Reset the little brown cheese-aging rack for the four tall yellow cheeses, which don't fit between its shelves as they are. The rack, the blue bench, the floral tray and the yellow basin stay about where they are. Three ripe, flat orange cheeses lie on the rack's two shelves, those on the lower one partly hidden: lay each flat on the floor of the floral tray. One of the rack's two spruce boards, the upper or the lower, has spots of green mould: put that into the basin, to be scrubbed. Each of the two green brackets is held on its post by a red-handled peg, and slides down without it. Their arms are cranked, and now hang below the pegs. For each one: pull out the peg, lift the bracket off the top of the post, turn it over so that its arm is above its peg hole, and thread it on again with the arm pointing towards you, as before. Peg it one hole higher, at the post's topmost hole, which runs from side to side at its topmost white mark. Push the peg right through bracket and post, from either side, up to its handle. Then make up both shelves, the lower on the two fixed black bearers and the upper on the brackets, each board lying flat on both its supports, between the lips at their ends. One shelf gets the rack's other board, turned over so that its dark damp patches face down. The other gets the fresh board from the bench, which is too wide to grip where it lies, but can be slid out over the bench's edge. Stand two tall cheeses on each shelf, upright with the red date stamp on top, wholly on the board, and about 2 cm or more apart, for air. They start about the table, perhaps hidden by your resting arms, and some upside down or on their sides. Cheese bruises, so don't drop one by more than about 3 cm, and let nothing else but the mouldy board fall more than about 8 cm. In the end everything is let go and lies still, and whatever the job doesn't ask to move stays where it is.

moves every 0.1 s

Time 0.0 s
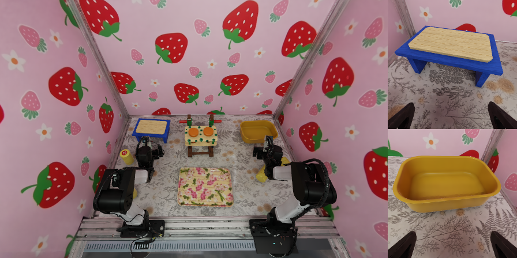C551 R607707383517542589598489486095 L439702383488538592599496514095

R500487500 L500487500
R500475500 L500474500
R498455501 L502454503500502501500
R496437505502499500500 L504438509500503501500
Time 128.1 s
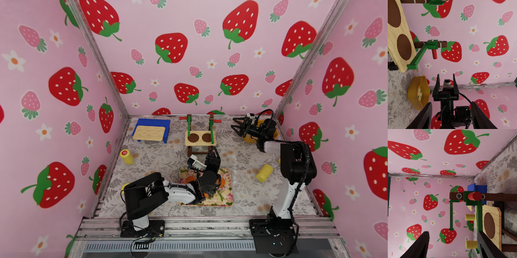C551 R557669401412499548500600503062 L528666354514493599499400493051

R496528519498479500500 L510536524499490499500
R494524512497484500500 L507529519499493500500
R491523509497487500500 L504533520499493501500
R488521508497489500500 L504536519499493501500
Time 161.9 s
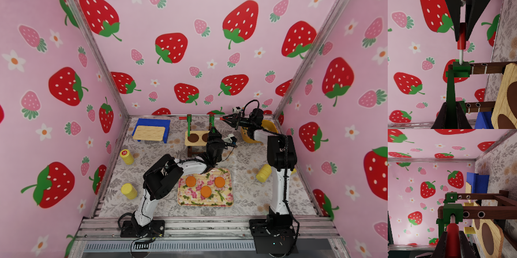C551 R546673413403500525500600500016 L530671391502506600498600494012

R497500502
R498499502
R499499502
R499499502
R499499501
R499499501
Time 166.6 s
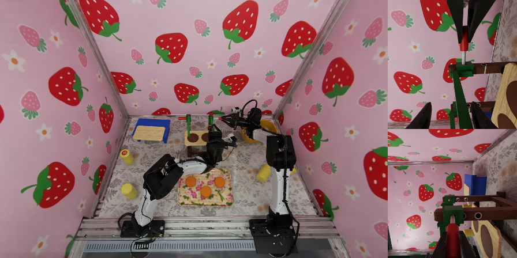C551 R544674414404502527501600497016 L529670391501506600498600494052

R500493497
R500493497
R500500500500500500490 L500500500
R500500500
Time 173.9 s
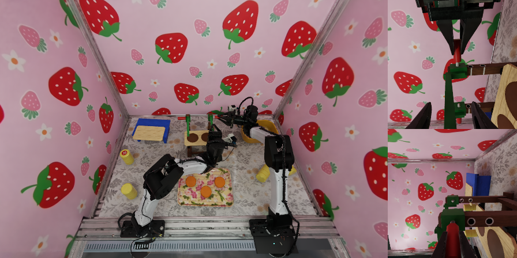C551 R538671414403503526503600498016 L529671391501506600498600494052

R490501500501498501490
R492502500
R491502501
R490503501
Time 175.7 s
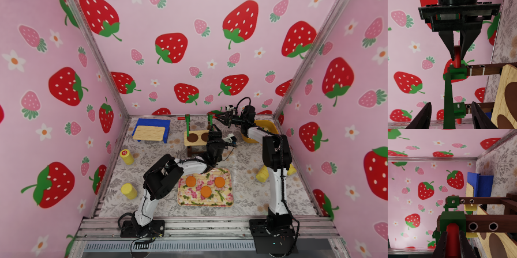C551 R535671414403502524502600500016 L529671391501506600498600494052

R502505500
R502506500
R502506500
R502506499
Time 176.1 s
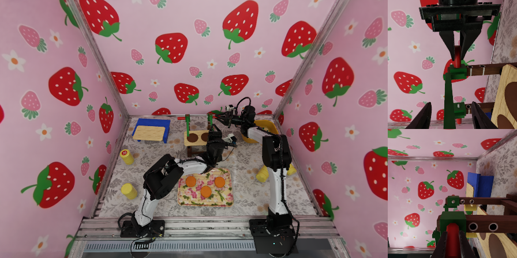C551 R535671414403501524501600501016 L529671391501506600498600494052

R502506499
R502506500
R502505500
R502505499
R502505499
R502505499
R502505499
R501505499
R501504499
R501504499
R500504499
R500503499
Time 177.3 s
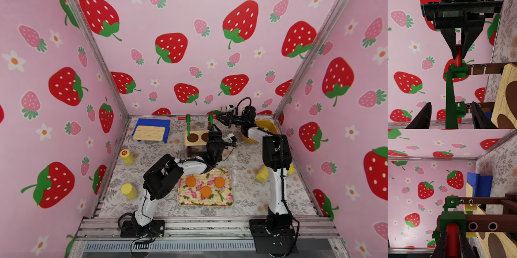C551 R535672414403501524502600500016 L529671391501506600498600494052

R499502499
R499502499
R499502499
R499502500
R499502500
R499502500
R499502500
R499502500
R499502500
R499502500
R499502500
hold
R499502500
R499502500499500500540 L500500500500500500538
R499502500500500500540 L500500500500500500538
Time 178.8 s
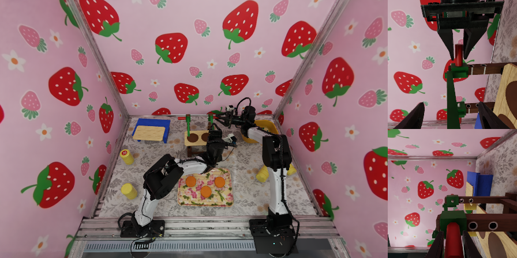C551 R534672413402501522502600500040 L529671391501506600498600494080

R500502501500501500540 L500500500500500500520
R509501507500504500512
R524499509500506500506 L500500490501500499500
R535498507500506500500 L500499481502499499500
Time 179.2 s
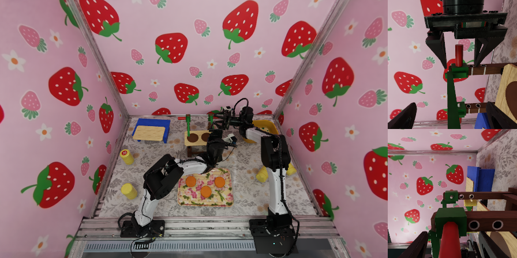C551 R533673412402502520502600498066 L530671390501505600498600495090

R541495503500506499529 L499499471502498498500
R541488499501505498529 L496498465503497498500
R538478498501507494515 L492492464504496497500
R536468497500510490500 L489484464505496495500
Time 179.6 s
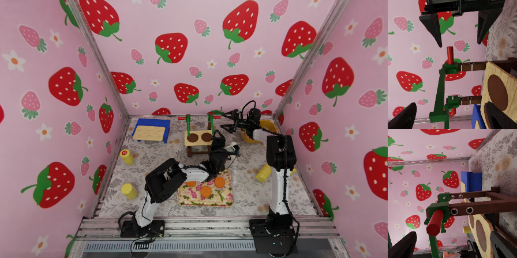C551 R545677412404507526505600492094 L532675380501505600497600495090

R535467489498511485500 L488480465506495494500
R535473482495512481500 L487481465506495494500
R533483472492510479500 L483497475505495495460
R531491465490508478500 L478513485503496497460
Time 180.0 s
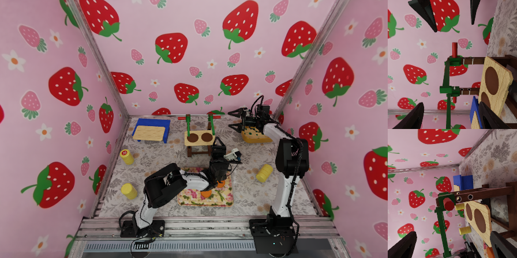C551 R554671407409523533519597485094 L532674370500501600500600499061

R526495468491505481500 L478517494502497498471
R524498468492504482500 L477525499500497498491
R524499470492504483500 L477533501
R524499468492505482500 L474542501
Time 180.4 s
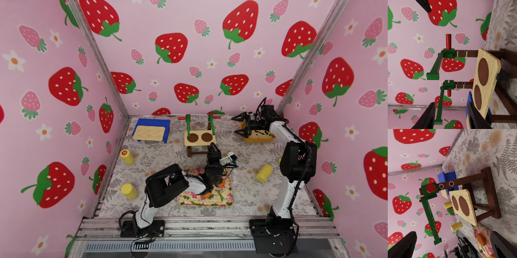C551 R559674399414539532532591475094 L527679368498500600502600500042

R526500469493506482500 L472545500498498500500
R527503469493507481500 L471542498
R526507472493507483500 L474533498499500498500
R529515472491508481500 L476526506500501497500
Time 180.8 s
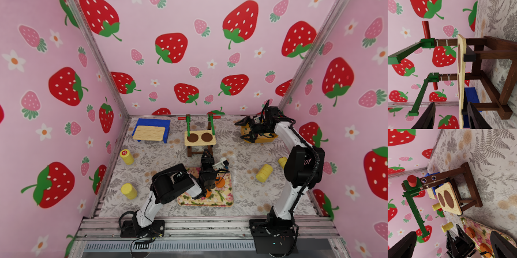C551 R565677390424557532546581465094 L518695368495503600498600497042

R533520473489510480500 L479522514500501497500
R528514479492508483500 L485514514500501497500
R529513477492509483500 L490509513
R531514475492509481500 L496505511
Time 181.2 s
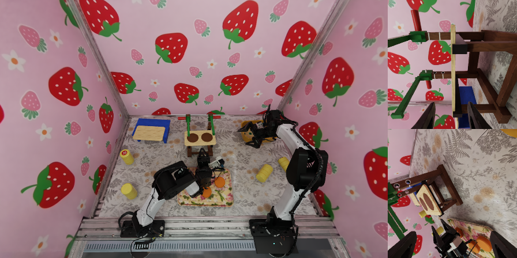C551 R570683385434569530554571455094 L514699372494503600500600497042

R528511477493508484500 L498504509
R531510476493508482500 L498504507
R533511473492508481500 L498503504
R530509474493507483500 L499503502
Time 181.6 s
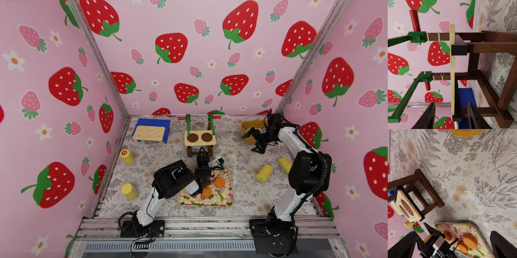C551 R577690378447581526561558446094 L514699373495503600500600497042

R532509471492507482500 L499503502
R534510469492507481500 L498503502
R531508470492506483500 L498502501
R533507467491506482500 L498502500
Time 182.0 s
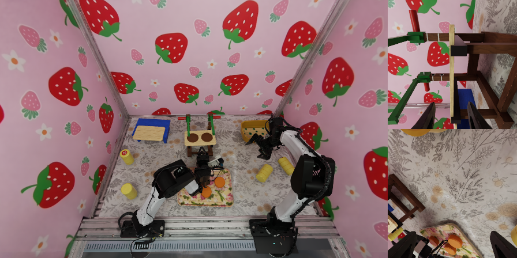C551 R584695370461590521566543438094 L514699374496503600501600497042

R534506465491506481500 L499501499
R532505466492506482500
R532504465491505482500 L499501499
R531502467491505482500 L499501499
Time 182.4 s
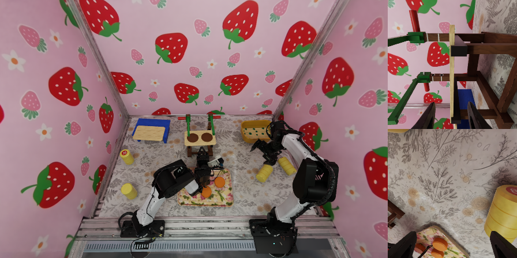C551 R591700361477596513569526433094 L514699374496503600502600497042

R530502468491504483500 L499501499
R524500474493504486500 L499501499
R522498476494503488500
R520496479495503489500
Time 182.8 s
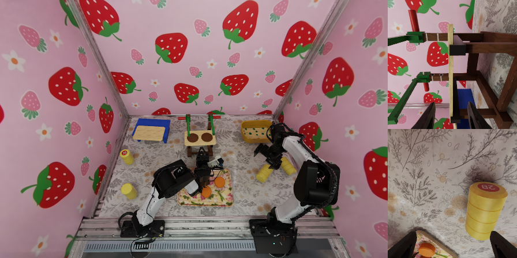C551 R596702355488599507571514431094 L514700374496503600501600497042

R519496479496503490500
R517495481496503491500
R516495482496503492500
R514495486497503493500
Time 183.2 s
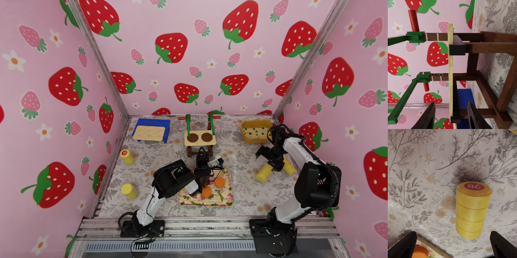C551 R599703352493600504571508430094 L513700374496503600501600497042

R513495485497503493500
R513494485497502493500
R513494484497502493500
R512494486498502494500
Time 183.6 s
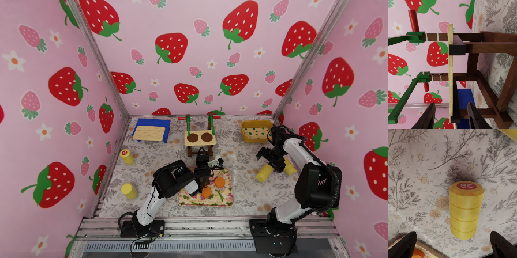C551 R600704350496600503571504430094 L513700374496503600501600497042

R511494488498503495500
R509493490498503495500
R509493491499502496500
R508493492499502496500
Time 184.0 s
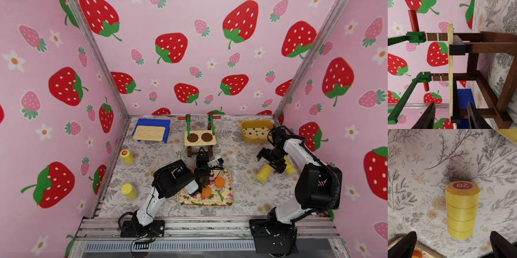C551 R601704349498600502571503429094 L513700374496503600501600497042

R508493492499502496500
R506494493499502497500
R504496495499502498500
R502499497
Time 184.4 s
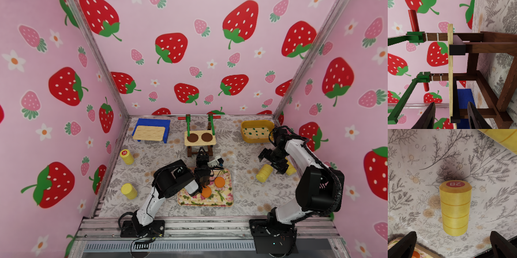C551 R602702347501600501570500429094 L513700374496503600501600497042

hold
hold
hold
hold
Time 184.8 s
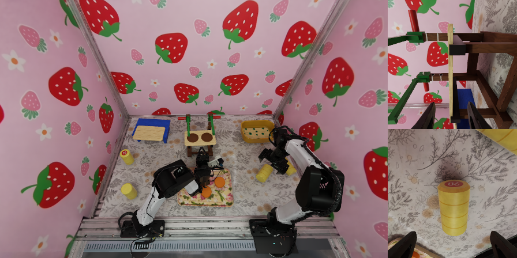C551 R603702347501600501570500428094 L513700374496503600501600497042

R499509498
R498518496500499500500
R498527496
R498528501
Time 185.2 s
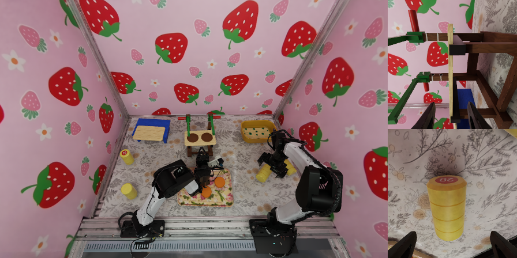C551 R602708343500600497570498428094 L513700374496503600501600497042

R499520507504498500500
R500518510504498500500
R500518510503498500500
R499520508
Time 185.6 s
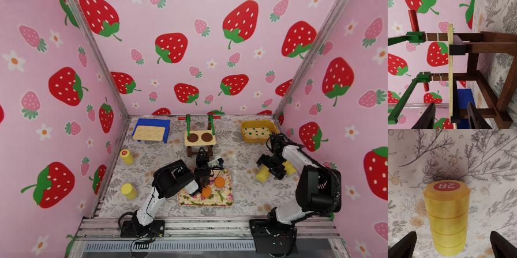C551 R602712343501600500570499428094 L513700374496503600501600497042

R499520506
R499517505
R499515505
R499515505
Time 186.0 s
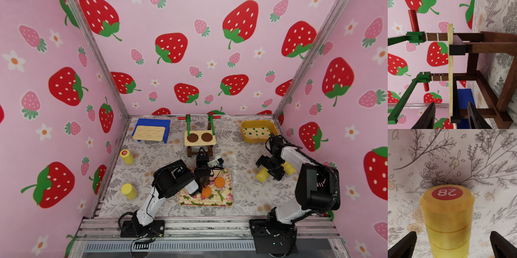C551 R602716344501600501570500428094 L513700374496503600501600497042

R499516503
R498517503
R498514503
R498511503
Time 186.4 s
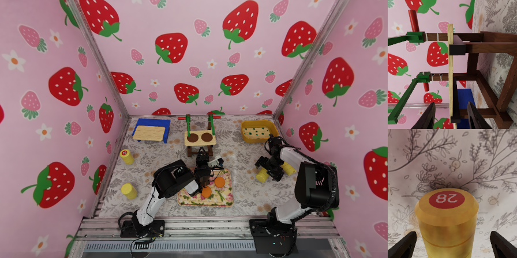C551 R602718344501600501570500428094 L513700374496503600501600497042

R499508503
R498507502
R498507502
R498507501
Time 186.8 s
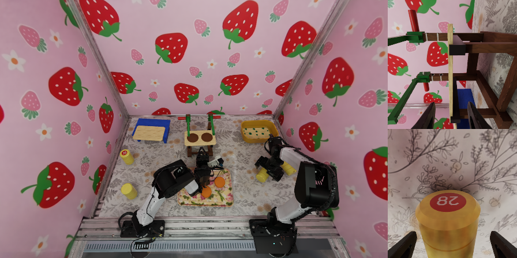C551 R602719344501600501570500428094 L513700374496503600501600497042

R499506501
R499504501
hold
hold
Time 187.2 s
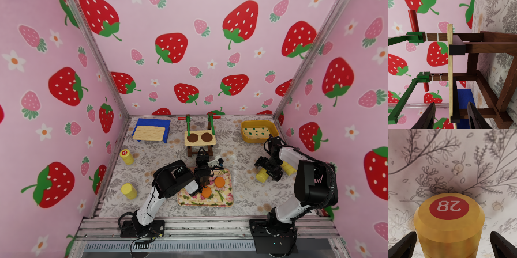C551 R602720345501600500570500429094 L513700374496503600501600497042

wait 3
L499500503
L499500506
L499500509
L499500510
L500499512
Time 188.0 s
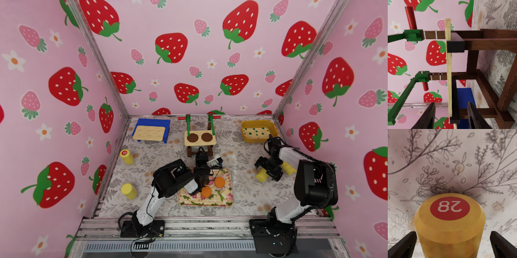C551 R602720345501600500571500429094 L512700375495504600500600496042

L502498513
L503498514
L504499513
L504500513
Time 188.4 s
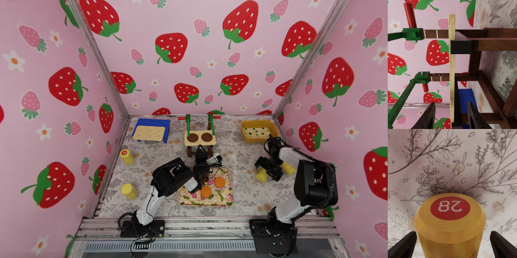C551 R602720345501600500571500429094 L512699378495503600501600497042

L504501513
L503502514
L503503513
L503504513
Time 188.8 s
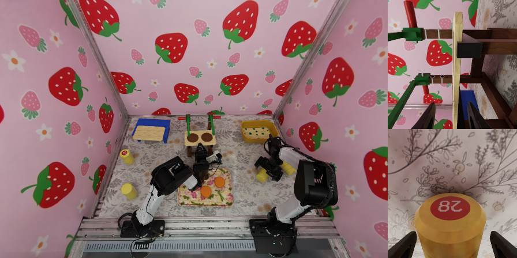C551 R602720345501600500571500429094 L511698381495503600502600497042

L504505513500501500500
L504506513
L503506513
L502506513
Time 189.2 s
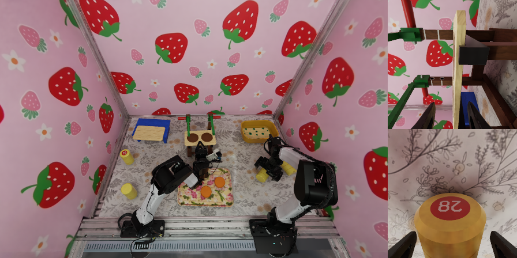C551 R602720345501600500571500429094 L511698383494503600502600498042

L502506514
L503506514
L504506511
L504506508
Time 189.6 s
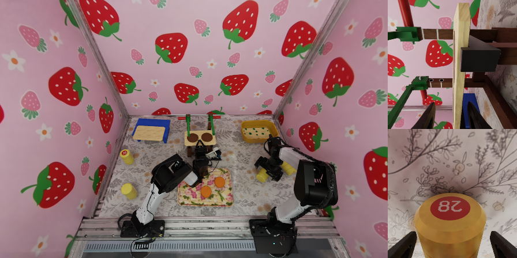C551 R602720345501600500571500429094 L511698386494503600502600498042

L504506506
L504506505
L503505505
L502504504
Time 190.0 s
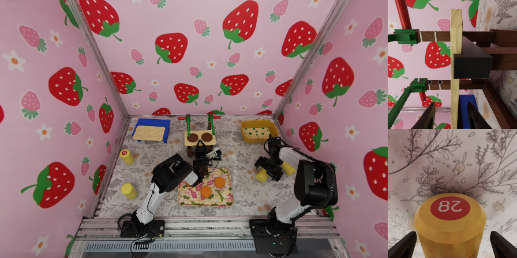C551 R602720345501600500571500429094 L512699387495503600502600497042

L501502503
hold
hold
hold
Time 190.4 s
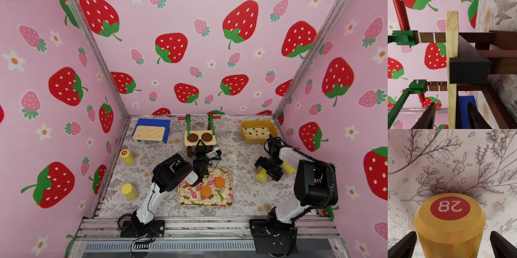C551 R602720345501600500571500429094 L512699387496503600502600497042

hold
hold
R500500500500500500460 L500500500500499500460
R500500500500500500460 L500500500500499500460
R500500500501500500472 L500500500500499500481
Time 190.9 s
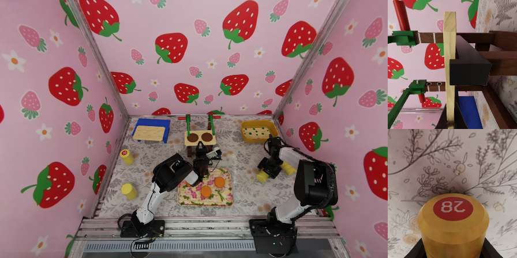C551 R602720345501600501571500429056 L512699387496503600502600497006

R500500500500500500491
R500500499500500500492 L499500499500499500495
R500499499500500500492 L500500499500500500495
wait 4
L500496499
L500491499
R500489500 L500486499
R500479500 L500481499
R497468503504498499490 L500478499
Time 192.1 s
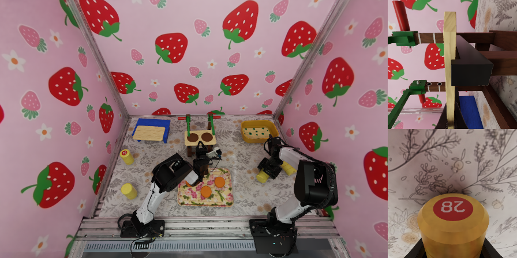C551 R602720343500600499571499429056 L512699387496504600500600496006

R494458508508496498490 L499476499
R488451519516492497490 L499478499
R483450525521489496490 L499479499503500498495
R480452524524487496490 L500480493503500497495
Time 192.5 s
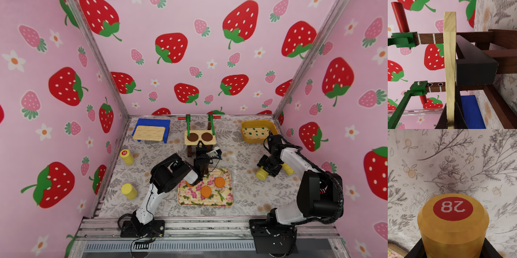C551 R597709345501600510576505435056 L512698387496506600498600494006

R479452524525486496490 L500479487503500497495
R479455524526486496490 L500479479503500497495
R478459525527486497490 L500479473503500497495
R478464528527486497490 L501480464504500496495
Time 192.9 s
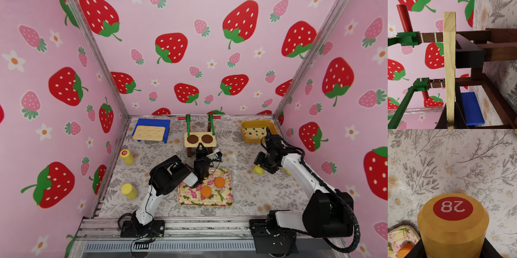C551 R590699347500596529585516449056 L512698382496506600497600494006

R477466532528485498490 L500480458504499496495
R476468539530485498490 L499479455504499495495
R475469543531485499490 L498480454504498495495
R482471539526489499490 L496480469504498495495
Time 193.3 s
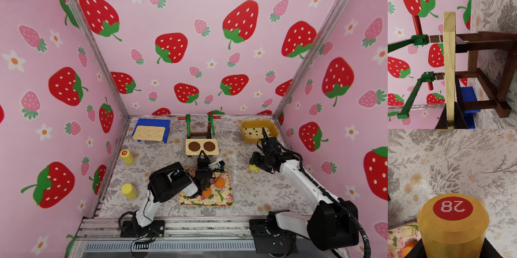C551 R583697350496590543591522464056 L514697369497506600497600494006

R482471541526489500490 L494480473504497495495
R482470542526490501490 L494479476503497495495
R480472541526489501490 L493479474503497495495
R482472537523491501490 L495479479503498494495
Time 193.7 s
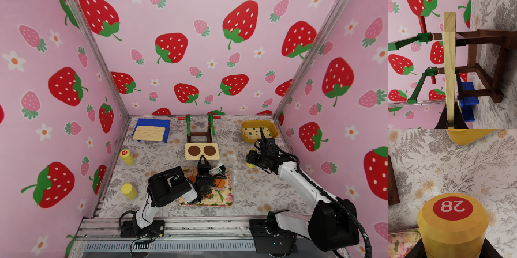C551 R579696356492584554594525476056 L515696360496505600496600495006

R483471535522492502490 L496479483503499494495
R484471533521492502490 L494479487503499495495
R484473531520493502490 L494478488503499495495
R485474530519493502490 L495478489502499495495
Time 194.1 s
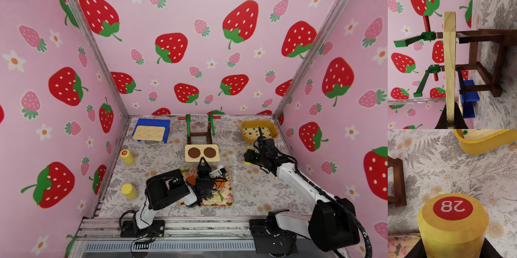C551 R577696359488579560595526484056 L514694357496504600497600496006

R485474529519494502490 L497479488502499495495
R486473529519494502490 L497481489502500495495
R485473528519494502490 L496484489501499496495
R486472528518494502490 L495487491501499497495
